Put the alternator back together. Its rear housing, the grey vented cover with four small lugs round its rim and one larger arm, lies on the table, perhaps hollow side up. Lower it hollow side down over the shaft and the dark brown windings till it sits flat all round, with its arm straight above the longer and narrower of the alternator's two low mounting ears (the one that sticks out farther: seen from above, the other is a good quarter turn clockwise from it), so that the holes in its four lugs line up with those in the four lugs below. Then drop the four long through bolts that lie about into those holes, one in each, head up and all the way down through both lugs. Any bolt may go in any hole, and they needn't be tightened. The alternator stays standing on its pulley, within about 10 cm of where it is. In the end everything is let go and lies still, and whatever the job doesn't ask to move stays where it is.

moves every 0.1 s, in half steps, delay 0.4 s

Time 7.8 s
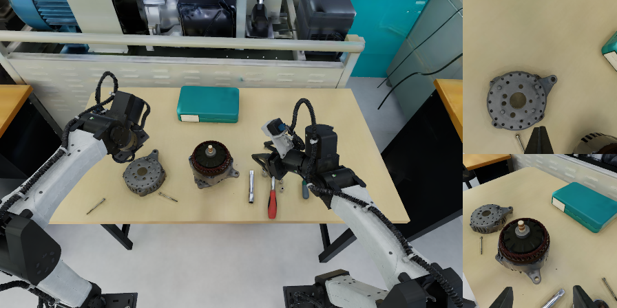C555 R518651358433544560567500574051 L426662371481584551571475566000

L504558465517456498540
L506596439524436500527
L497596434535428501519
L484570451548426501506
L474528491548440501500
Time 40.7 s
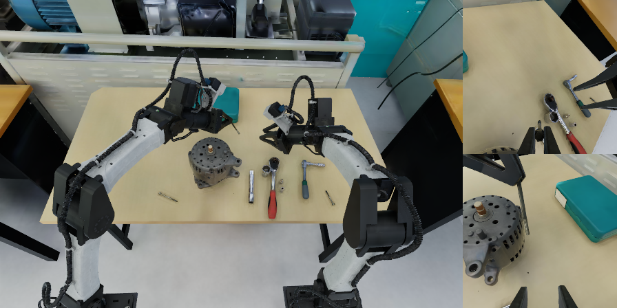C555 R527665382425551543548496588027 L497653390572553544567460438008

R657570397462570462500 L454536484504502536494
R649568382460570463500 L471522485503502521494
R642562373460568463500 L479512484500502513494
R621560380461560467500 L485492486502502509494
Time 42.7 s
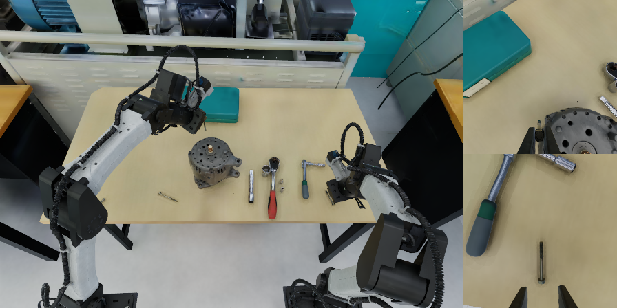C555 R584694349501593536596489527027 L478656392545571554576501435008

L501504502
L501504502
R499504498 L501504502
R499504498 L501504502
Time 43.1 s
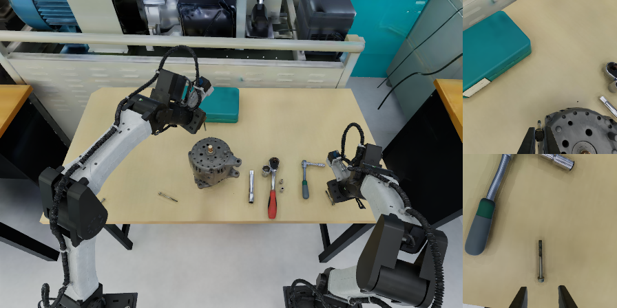C555 R584694349502593536596488526027 L478656392545571554576501435008

R499504498 L501504502
L501504502
L501504502
L501504502
L501504502
R503518503494500502500 L507508499
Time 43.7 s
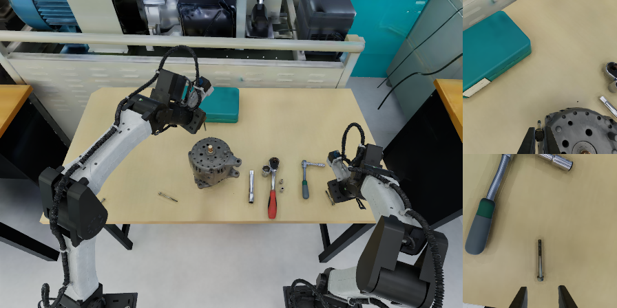C555 R584694349502593536596488525027 L478656392545571554576501435008

R503534503487502503500 L516512497497502500494
R502562509477500507500 L520518496
R502584517469500510500 L526522496497504500494
R501572523475500508500 L524528498494504500494
R502552527484500506500 L520534502493502501494
R501530526493500504500 L514532504
R501520528496498501500 L512528505
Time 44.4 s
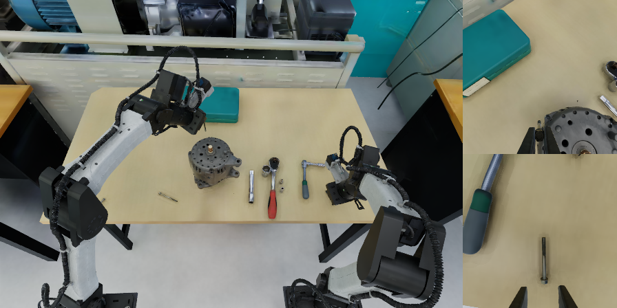C555 R584700348499596528596493526027 L479656391545571554575501434008

R500514524 L511518504
R498510520 L511512504
R499510517 L513512502
R497510515 L511512501
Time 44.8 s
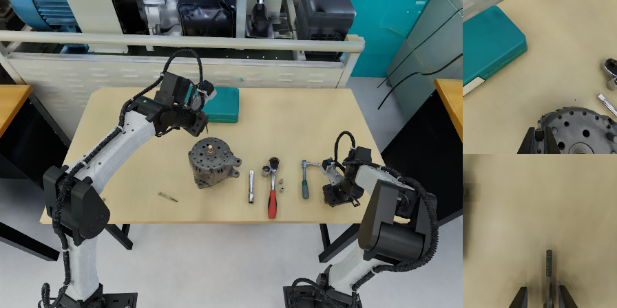C555 R584709348495598517596500526027 L480659391545572552575501434008

R499510517 L510510502
R497510515 L508500501
R500510513 L507494502
R497510505 L504490502
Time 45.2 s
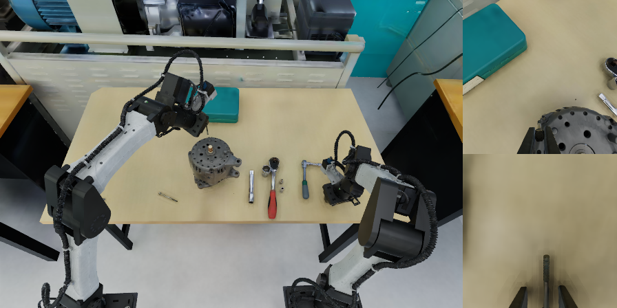C555 R585709349495598517596500526027 L480660391545573551575500434008

R496510501 L503490503
R496510498 L501492502
R496510498 L501494502
R496510495
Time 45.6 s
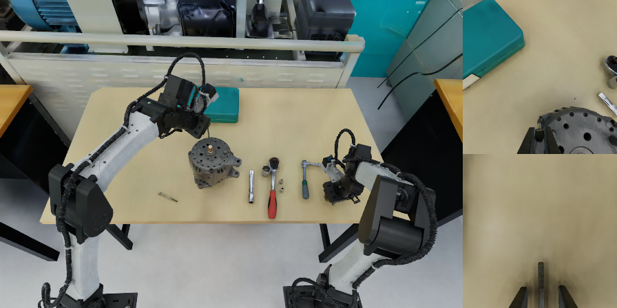C555 R585709351496598518596499526027 L481662391545574550575499434008

R496510495
R496508495
R496508495 L500504497
R496508495
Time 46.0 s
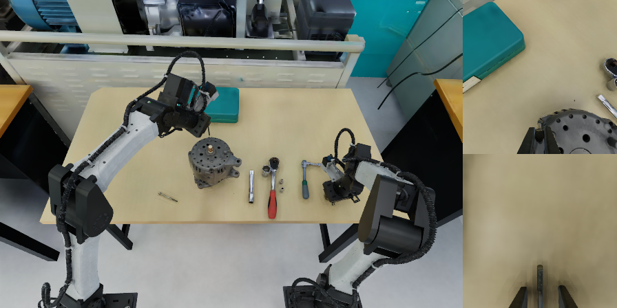C555 R585709351496598518596499526027 L482661391545573551575500434008

R496510495
R496510495
R496508495
R496510495
R496506495498500501473
R496504495500500500473 L502502496
R498504491500500500489 L502502496
R499504490 L503502495
R498504491 L502502496
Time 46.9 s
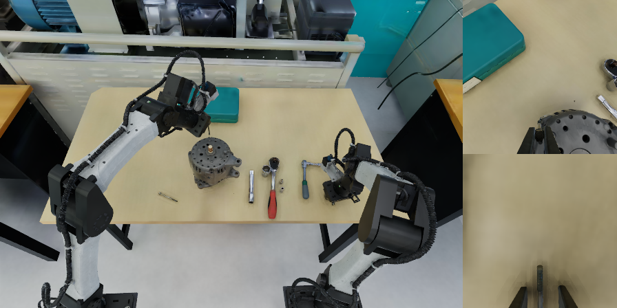C555 R585709352496598518596499526019 L482660391546573551575500434008

R499504490 L502502496
R501490489503502497498
R503478485507502496498
R502452480516504494498
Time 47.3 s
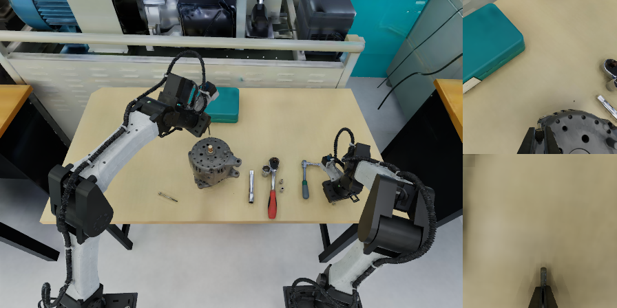C555 R585709352495598519596499527003 L482660391546573551575500434008

R502428475522504492498
R503420485523504493498
R506424495523502493498
R503452495513502497498
R501474489
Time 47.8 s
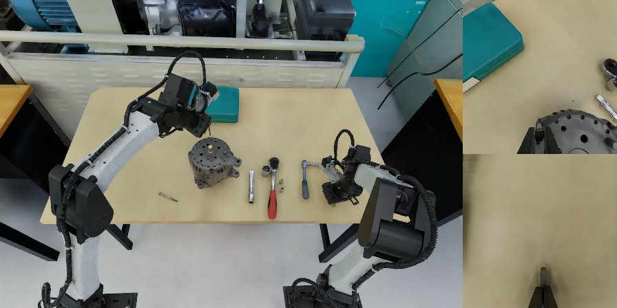C555 R584709350497598521596498526003 L482661391546573551575500434008

R501480489
R501480489
R502478490
R502478490 L498496501
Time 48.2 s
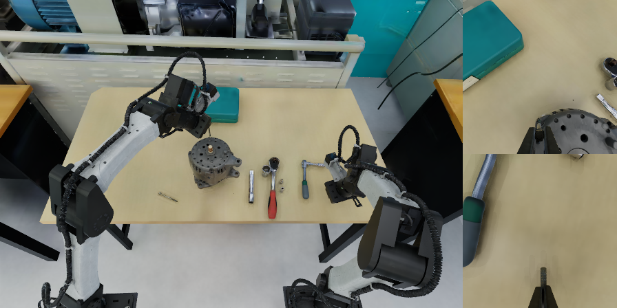C555 R584701350500595530596492526003 L482661391546573551575499434008

R501480492 L498496501
R502486490
R501496492
R502502493
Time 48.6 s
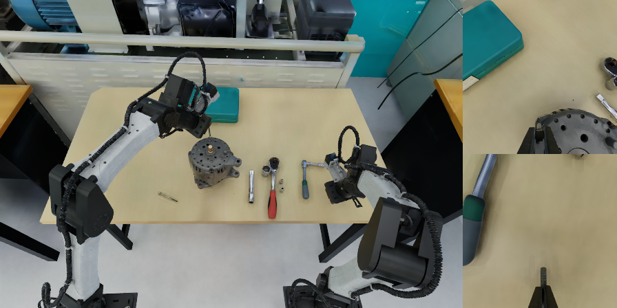C555 R584700350500595530596492526003 L482661391546573550575499434008

hold
hold
hold
hold
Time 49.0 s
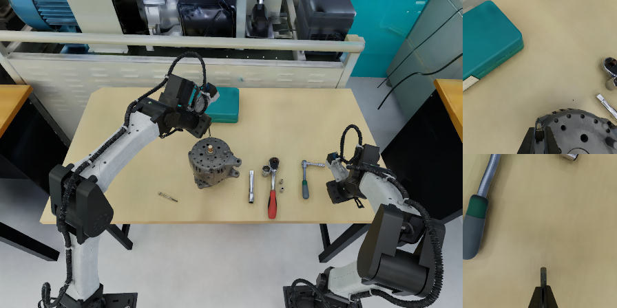C555 R585698349501595532596491525003 L482661391546573550575499434008

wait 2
L500500503
L500504503
L501508504
L501514504498500501494
L502518506
L502522506498500501494
L502524506
L504528507497500503494
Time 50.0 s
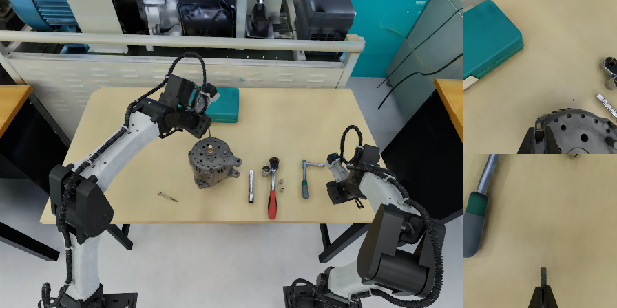C555 R585698348500595531597492525003 L482662391545574550575499434008

L504524507
L502524506
L502524506
L502524506
L502524506
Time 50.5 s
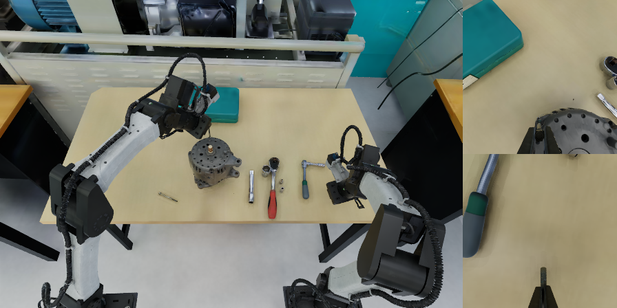C555 R585698348500595531597492525003 L482662391545574550575499434008

L502524506
L502522506
L502520506
L501516504
L501506504
L500496503
L500492503
L500492503
